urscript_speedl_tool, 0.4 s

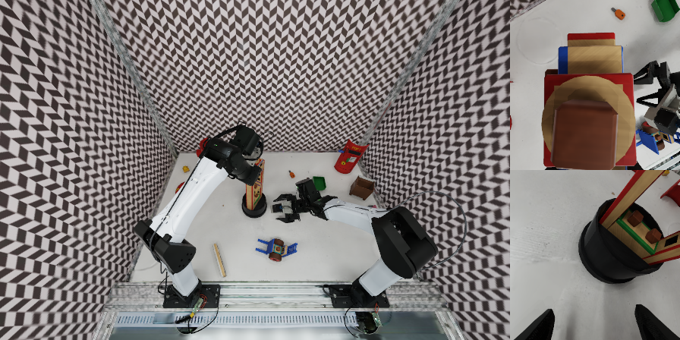R 96 731 359, -71 67 20, -11 -38 92, 76. L -22 517 389, 23 90 37, 86 -1 -51, 32. Camera 797, -1 78 63, 100 1 0

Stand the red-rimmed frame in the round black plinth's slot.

speedl(in_tool([0.000, 0.000, 0.000, 0.00, 0.00, 0.00]), a=5) # right
rq_move(42) # right
speedl(in_tool([-0.018, -0.003, 0.010, -0.01, 0.05, -0.01]), a=5) # left
rq_move(255) # left
